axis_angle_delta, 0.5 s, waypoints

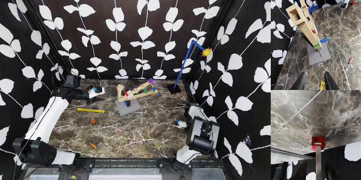R 179 -457 59, -34 -39 -86, 77 -64 -1, 33. L 330 149 282, 35 -73 -58, -92 -16 -35, 33. Camera -118 -48 892, 64 -1 -77, 0 -100 1

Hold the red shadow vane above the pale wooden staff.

right position: 0.1 -0.3 -0.3; rotation: -0.56 -0.82 -0.14 1.1; gripper: 3.2
left position: 0.0 0.0 0.0; gripper: 3.3
